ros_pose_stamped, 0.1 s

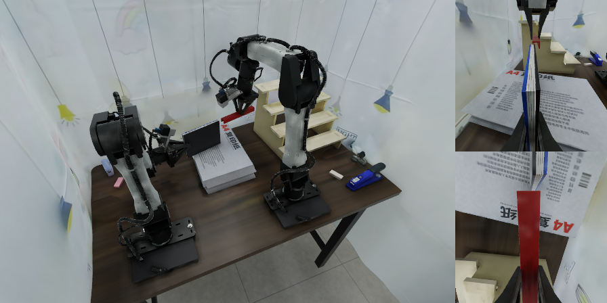R 314 -151 192, -2 15 -99, 97 26 2, 18. L 262 81 127, 26 -96 -7, -97 -26 1, 12. Camera -376 142 678, 69 -24 -68, -34 -94 -1
right_pose: {position: {x: 0.3144, y: -0.1510, z: 0.1922}, orientation: {x: -0.607, y: -0.791, z: -0.056, w: 0.054}}
right_gripper: {position: 0.0178}
left_pose: {position: {x: 0.2616, y: 0.0806, z: 0.1271}, orientation: {x: 0.583, y: -0.443, z: 0.538, w: 0.418}}
left_gripper: {position: 0.0115}

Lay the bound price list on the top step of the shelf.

right_pose: {position: {x: 0.3251, y: -0.1490, z: 0.1952}, orientation: {x: -0.604, y: -0.792, z: -0.048, w: 0.066}}
right_gripper: {position: 0.0000}
left_pose: {position: {x: 0.2625, y: 0.0804, z: 0.1270}, orientation: {x: 0.585, y: -0.442, z: 0.537, w: 0.417}}
left_gripper: {position: 0.0000}
